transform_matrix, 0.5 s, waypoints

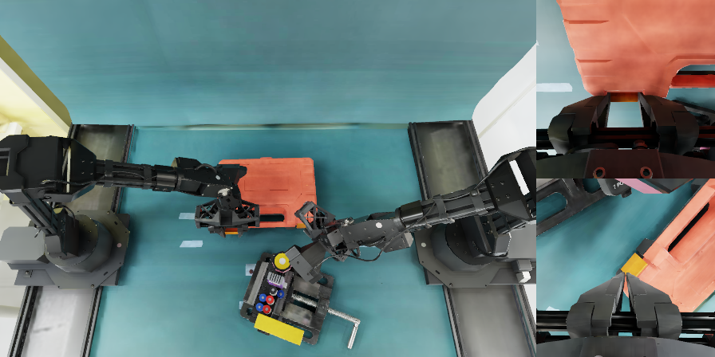R 36 -101 57, 31 28 -91, 64 65 42, 0. L 36 100 35, -21 0 -98, 1 -100 -1, 33. Camera -202 -7 873, 42 1 -91, 0 -100 -2
right matrix: -0.708 0.636 0.308 0.036 0.706 0.651 0.280 -0.101 -0.022 0.415 -0.909 0.057; gripper: 0.000
left matrix: 0.978 0.010 -0.209 0.036 0.011 -1.000 0.005 0.100 -0.209 -0.007 -0.978 0.035; gripper: 0.033

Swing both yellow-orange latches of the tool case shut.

right matrix: -0.723 0.623 0.298 0.025 0.691 0.656 0.305 -0.094 -0.006 0.426 -0.905 0.078
left matrix: 0.978 0.010 -0.208 0.036 0.011 -1.000 0.004 0.100 -0.208 -0.007 -0.978 0.035; gripper: 0.023
